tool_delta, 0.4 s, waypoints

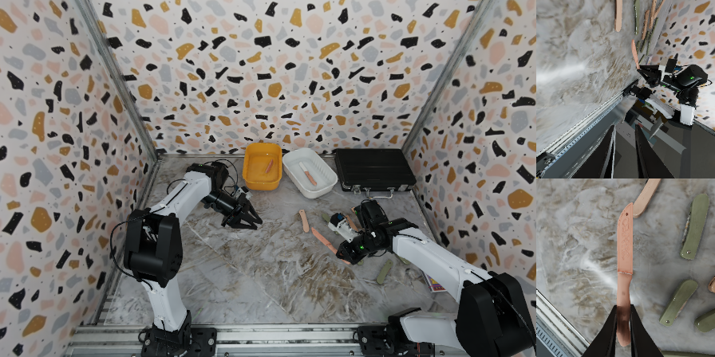R 244 792 357, -37 92 15, 77 21 60, 17. L -30 686 405, 81 53 -26, 58 -79 20, 26. Camera 871, 1 76 65, 100 -1 0

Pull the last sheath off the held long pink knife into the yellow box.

R537468504556507442483 L500503507498498497501
